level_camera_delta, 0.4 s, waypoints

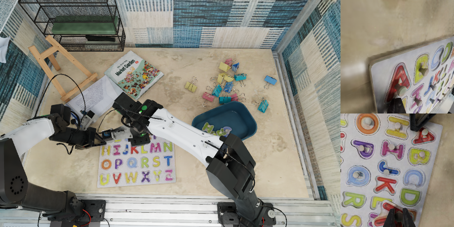R -145 701 205, -36 93 -3, -26 -7 96, 8. L -281 773 207, 64 77 2, 77 -64 5, 0. Camera 791, -1 92 40, 100 1 0

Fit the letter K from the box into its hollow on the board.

R490538486494476501493 L492513494496500507500
